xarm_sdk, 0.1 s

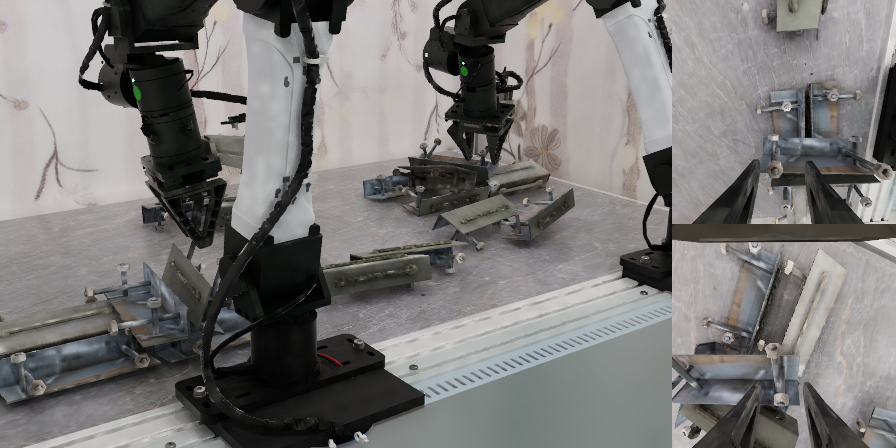R 421 -317 78, 15 -27 -95, -91 -42 -3, 45. L 213 301 108, -4 -17 -99, -99 12 2, 45. Camera -628 649 401, 80 -51 -30, -54 -84 0
right.set_servo_cartesian([420.6, -317.3, 78.0, -178.2, -17.8, -65.8])
right.set_gripper_position(395)
left.set_servo_cartesian([212.6, 300.7, 107.8, 178.8, -9.8, -96.6])
left.set_gripper_position(396)

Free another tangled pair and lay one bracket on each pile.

right.set_servo_cartesian([410.5, -304.9, 128.6, -178.7, -17.1, -64.9])
right.set_gripper_position(397)
left.set_servo_cartesian([218.6, 307.6, 149.8, 180.0, -9.5, -97.0])
left.set_gripper_position(397)
